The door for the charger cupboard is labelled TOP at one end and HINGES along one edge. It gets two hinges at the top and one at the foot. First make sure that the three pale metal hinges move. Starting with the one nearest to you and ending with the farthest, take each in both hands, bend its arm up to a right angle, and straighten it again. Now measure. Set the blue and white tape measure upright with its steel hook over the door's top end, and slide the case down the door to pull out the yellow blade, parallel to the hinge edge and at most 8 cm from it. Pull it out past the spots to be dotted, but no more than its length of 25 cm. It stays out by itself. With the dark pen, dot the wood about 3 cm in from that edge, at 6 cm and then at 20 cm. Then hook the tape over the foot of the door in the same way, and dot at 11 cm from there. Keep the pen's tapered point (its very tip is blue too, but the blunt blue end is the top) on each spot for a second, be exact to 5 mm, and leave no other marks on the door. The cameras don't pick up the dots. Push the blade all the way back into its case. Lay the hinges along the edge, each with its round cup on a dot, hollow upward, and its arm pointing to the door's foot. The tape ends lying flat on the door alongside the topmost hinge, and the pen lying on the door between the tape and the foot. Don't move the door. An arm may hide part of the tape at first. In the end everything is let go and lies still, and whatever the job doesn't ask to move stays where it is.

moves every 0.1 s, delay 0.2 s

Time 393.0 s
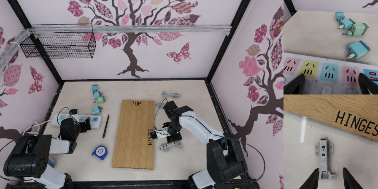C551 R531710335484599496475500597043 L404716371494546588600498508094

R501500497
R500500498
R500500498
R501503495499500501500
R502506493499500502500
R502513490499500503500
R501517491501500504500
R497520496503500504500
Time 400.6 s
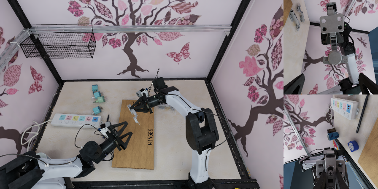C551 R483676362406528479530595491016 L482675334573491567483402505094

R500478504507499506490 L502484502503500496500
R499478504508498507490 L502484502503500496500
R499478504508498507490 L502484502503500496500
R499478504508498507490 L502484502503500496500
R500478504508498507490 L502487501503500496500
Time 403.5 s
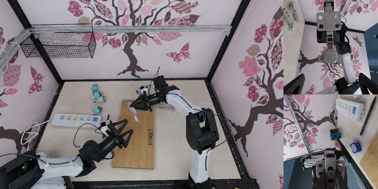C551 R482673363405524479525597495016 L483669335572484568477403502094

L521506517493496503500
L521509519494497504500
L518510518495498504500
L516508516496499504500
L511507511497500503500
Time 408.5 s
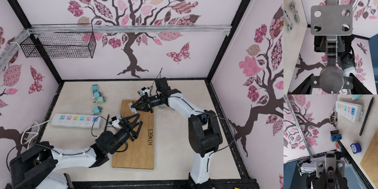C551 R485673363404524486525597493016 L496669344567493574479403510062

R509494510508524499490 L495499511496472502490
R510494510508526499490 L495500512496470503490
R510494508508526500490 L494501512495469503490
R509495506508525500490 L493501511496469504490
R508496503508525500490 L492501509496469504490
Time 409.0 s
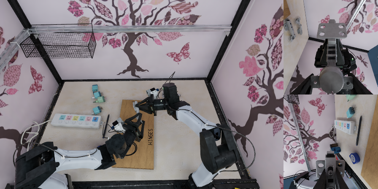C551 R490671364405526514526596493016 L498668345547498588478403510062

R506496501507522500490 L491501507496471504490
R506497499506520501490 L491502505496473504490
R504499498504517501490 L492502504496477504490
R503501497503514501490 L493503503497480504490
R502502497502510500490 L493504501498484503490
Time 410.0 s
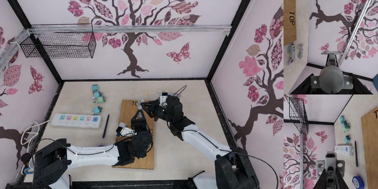C551 R496669364421524557525597494016 L497667349504508600477403509062

R497502497 L495502499501494503490
R497502497 L496502499501494503490
R497502497 L495502499502494503490
R497502497 L495501499502494503490
R497502497 L495502499502494503490
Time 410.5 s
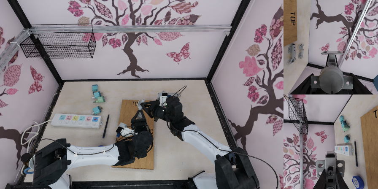C551 R496669364421524557525597494016 L497668349504509600477403509062

R498502497 L496502499502495503490
R498502497 L496501499502495502490
R498501497 L496501499502495502490
R498501497 L496500499502495502490
R498501497 L496500499502495502490
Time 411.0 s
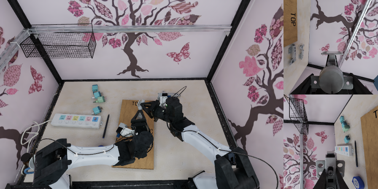C551 R496669364421523557525597494016 L497668349503509600477403509062

R498501497 L496500499502495502490
R498501497 L496501499502495502490
R498501497 L496501499502495502490
R498501497 L497501499501496502490
R499501498 L497500500501496502490
R499501498 L497500500501496502490
R499501498 L497501500501496502490
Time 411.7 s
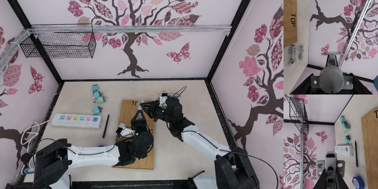C551 R496669364421523557525597495016 L497668349502508600477403508062

R499502498 L497501500501496502490
R499501498 L497500500501496502490
R499502498 L497500500501497502490
R499502498 L497500500501497502490
R499502498 L497501500501497502490
R499502498 L497501500501497502490
R499502499499498500490 L498500500501498502490
R498502499498497500490 L497501500502500502490
R496503501497493500490 L498501499503504501490
R494503501496489500490 L498501498504508501490
R491504502494483501490 L498500497505514501490
R488502502493478502490 L499497497505519502490
R486500501492474502490 L500495496506523502490
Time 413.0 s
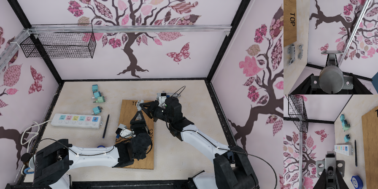C551 R494671364418524552526597496016 L496669348507506600476403507062

R487499500492472502490 L501494495508526501490
R487499498492470502490 L502494494509529501490
R488499497492469502490 L503495492510531501490
R489499494492469503490 L504495491510531501490
R490499492493468503490 L505496490510531501490
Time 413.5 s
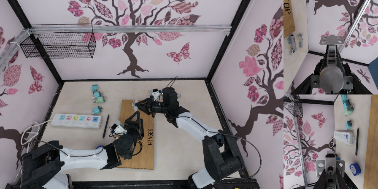C551 R487672366407527523527596494016 L494669348535500594476403509062

R493499489493470503490 L507497489510530501490
R494499487494471504490 L507498488510529502490
R497500485495475504490 L508499486509527502490
R499500486495478504490 L507500486508524502490
R500501487496483504490 L506502487506519502490
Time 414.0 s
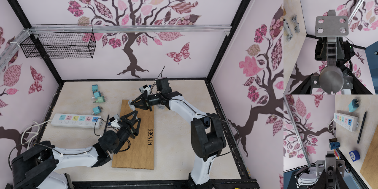C551 R482673367404527490528596494016 L493668348561492579476403508062

R501501488498487503490 L505502488505515502490
R503501490498492502490 L504503489503511502490
R503500492499495502490 L503502491502508501490
R502500493499496502490 L502501492502506501490
R501500495499497502490 L500501494501505500490
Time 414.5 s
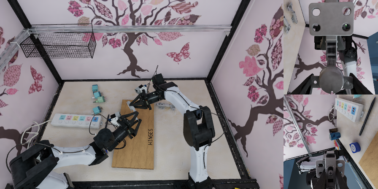C551 R482673365406525477527596495016 L494668346570490570478403508062

R500500496499497502490 L499501495501504500490
R500500497499498502490 L499501495501504500490
R500500497499498502490 L499501495501504500490
R500500497499498502490 L498501496501503500490
R500500497499498502490 L498501496501503499490
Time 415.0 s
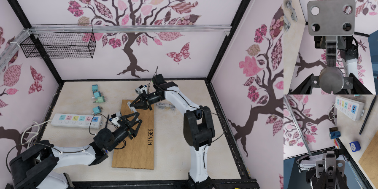C551 R482673364406525476527596496016 L495668345572490568479402508062

R500500497498498502490 L498501496500503499490
R500500497498498502490 L498501496500503499529
R500500497498498502490 L498501496500503499529
R500500497498498501490 L499501495501503499525
R501500500495499501490 L503497490501505498500
R502499502495500501490 L505496487502506497500
R501498503495500501490 L505495487502507497500
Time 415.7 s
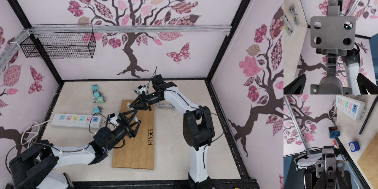C551 R482673363407526474527596500016 L493670348570492571481402508089

R501497504495501502490 L501495484502506497500
R501496504495501502490 L497496480502506497500
R501496505495501502490 L486497470502506496500
R501496504495501502490 L478496462503507496500
R501496504495501502490 L481495464503507496500
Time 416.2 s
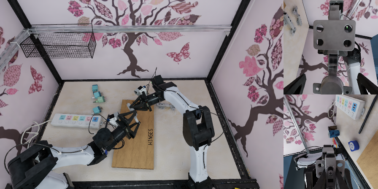C551 R482674362407526474527596500016 L490672346570494571482402509089

R501496504495501502490 L488492471503506496500
R500498503497500501490 L497497487504505502500
R498499502498500501490 L501504497504504508500
R492506495505496498490 L497510513504503519500
R486512489512493496490 L493510524506503526500
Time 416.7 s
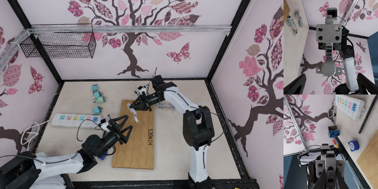C551 R482674362407526474527596500016 L482672341569494572485401507089

R480521481522488493490 L485506531506504533500
R478526477528484492490 L481509529505507538500
R480530475532481491490 L470514523500511541500
R483532475534479491490 L462518517496514543500
R487532476535478491490 L453517503492518541500
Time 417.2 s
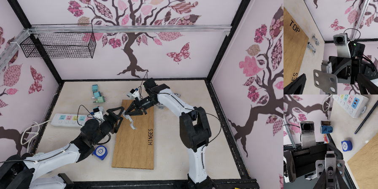C551 R473680353415540467531590530016 L469676359558519579526404504089

R490532476534476491490 L448514490489521539500
R494532476533474491490 L448508470486524532500
R498532476532473491490 L450501457484526526500
R501531477531472492490 L460493441484527517500
R503530478530471492490 L468487432484527510500
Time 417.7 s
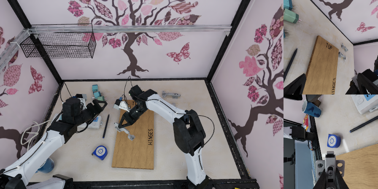C551 R467691341431563464519564574016 L438676364545555570569428512089

R505527478529469492490 L485485431487525502500
R506524479528468492490 L498483436489523497500
R508522480527467492490 L511488451492520494500
R510522481526467491490 L516490467495516492500
R512520483525466491490 L519494481498512492500
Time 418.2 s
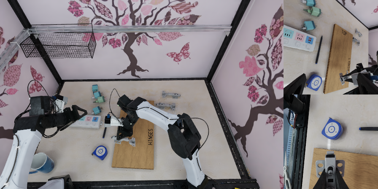C551 R465701330452580466486532594016 L422669345547570553579440510089

R514519484524465491490 L518493489500509492500
R515517486523464491490 L516491495502507492500
R516516487523464490490 L515490498503506492500
R516515489521464490490 L515490500503506492500
R517515490520465490490 L514490500503505493500
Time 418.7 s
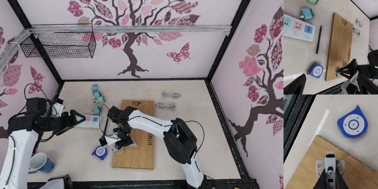C551 R466708321472592474444507583016 L423670340550572547579439508089

R516513495517472491490 L514490501503505493500
R516513499514478492490 L514490501503505493500
R512511504510487494490 L514490501503505493500
R509510506507493496490 L514490501503505493500
R506511507505498497490 L514490501503505493500
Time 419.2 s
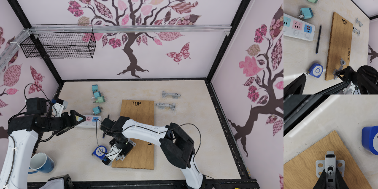C551 R469714316488598483418499557016 L423670339551572547579439508089

R505514506503500498490 L514490501503505493500
R504515505502501498490 L512490501503504493500
R504516505502501498490 L510492501503503494500
R504514505502502497490 L507494502502503496500
R504514505501502497490 L505496502502502497500
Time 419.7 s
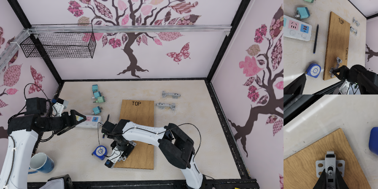C551 R470718316488598485416498554016 L425669339554570547577437506089

R504511505501502496490 L505496502502502498500
R505510504501502496490 L504497502
R506509504501502496490 L504498502
R506507504501503496490 L504498502
R506507503501503496490 L504498502
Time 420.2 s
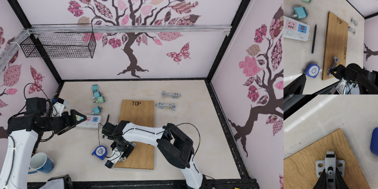C551 R469720317487598486415496553016 L425668339555569547576435505089

R507506503501503496490 L504498502
R507506503501503496490 L504498502
R506506503501503496490 L503498502
R507506503501503496490 L502499501
R506506503501502496490
R506506503501502496490
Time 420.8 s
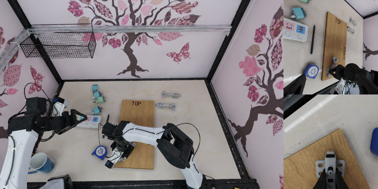C551 R469720317487598486415496553016 L426667340557568547576435503089

R507506503501503496490
R506501504501503497490
R505496504502503499490
R504496504502503499527
R504496504502503498527
R505496504502503498521
R505496504502503498500
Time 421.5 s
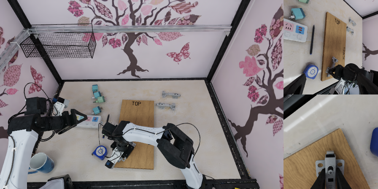C551 R469720317487598486415496553041 L426667340557567547575434503089

R505496504502503498500
R505496504502503498500
R505488504502503499500
R506480505502503500500
R508462507502503500500
R510446509502503499500
R510446510502503499500
R513456509501503498500
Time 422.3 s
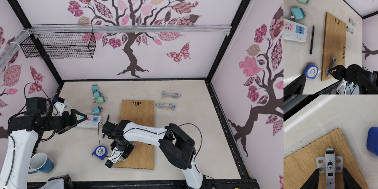C551 R468713317485598488415494553042 L426667340557567547575434503089

R518476515500507496500
R519489524500510495500
R520493545501518497500
R520495563502525498500
R525498577503531499500
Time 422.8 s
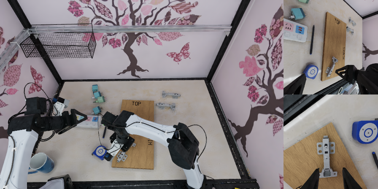C551 R471703323483598490418492557042 L426667340557567547575434503089

R529503582503533498500
R535505580502534498500
R537504580503534499500
R542503577503534499495
R546503576503534499495
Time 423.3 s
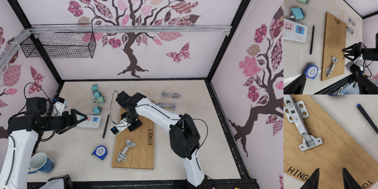C551 R481701353479598501445487582042 L426667340557567547575434503089

R551503572503533500494
R556504570503533500500
R561504565503533500500
R563503564503532500500
R566506559503532500500
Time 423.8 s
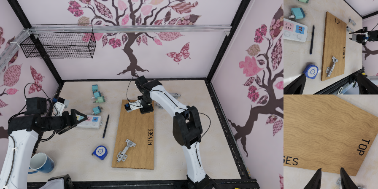C551 R501702381479597513481483597034 L426668340557567547575434503089

R569508555503531499500
R563510544502528499500
R555510537501524499500
R537511526501518499500
R523512518500513499500
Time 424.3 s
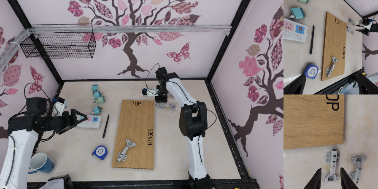C551 R526704399485596522514480597034 L426668340557567547575434503089

R512516512499509499500
R507521510499507499500
R507520510499506498500
R508519508499506498500
R508516506498505498500
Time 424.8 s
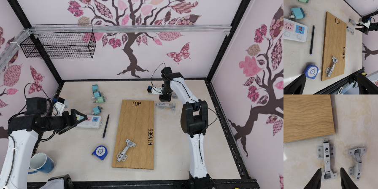C551 R529708403486596523520480596034 L426668340557567547575434503089

R508513504498505498500
R508511503498505498500
R508509504499505499500
R508508504499505499500
R508508503499505499500
